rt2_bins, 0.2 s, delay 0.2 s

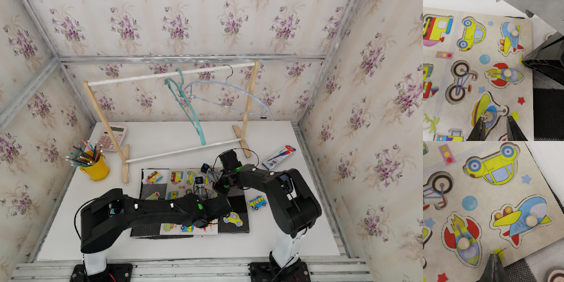R 327 -88 28, 24 46 -86, 89 -45 1, 0. L 239 -37 63, 64 2 -77, 9 -99 5, 25. Camera -134 -65 875, 65 -1 -76, -1 -100 1

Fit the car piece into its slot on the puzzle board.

0 120 125 134 128 127 133 213 126 148 130 131 126 111 221
